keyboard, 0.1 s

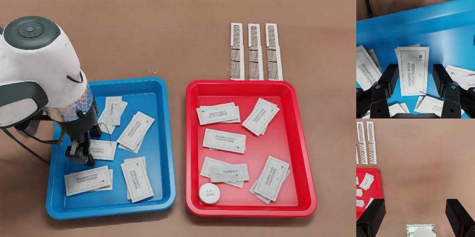R 472 260 553, 1 100 -3, 100 -1 -2, 82. L -203 691 337, -1 100 0, 9 0 100, 58. Camera 702, -1 86 51, 100 1 0

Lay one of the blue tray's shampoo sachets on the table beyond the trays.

L> r2 x1
